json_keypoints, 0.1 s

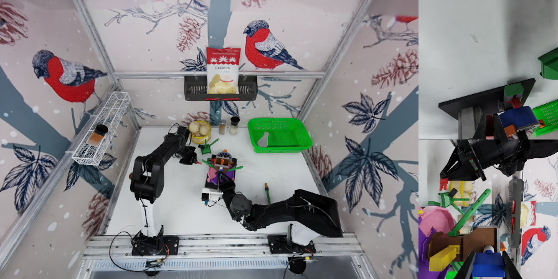R 250 15 197, 94 33 0, 0 0 100, 29. L 396 143 88, 9 -41 -91, 93 -30 23, 7. Camera -127 74 901, 65 -1 -76, -1 -100 1
{"right": {"points": [136.5, -24.9, 197.7, 249.7, 14.6, 172.5, 249.9, 14.6, 221.9]}, "left": {"points": [385.4, 192.8, 197.4, 408.4, 139.4, 91.5, 383.3, 147.6, 85.4]}}

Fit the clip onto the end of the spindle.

{"right": {"points": [136.5, -24.8, 197.7, 249.8, 14.8, 187.1, 249.8, 14.8, 207.1]}, "left": {"points": [392.5, 183.1, 224.2, 416.8, 121.4, 123.7, 401.1, 131.1, 116.0]}}
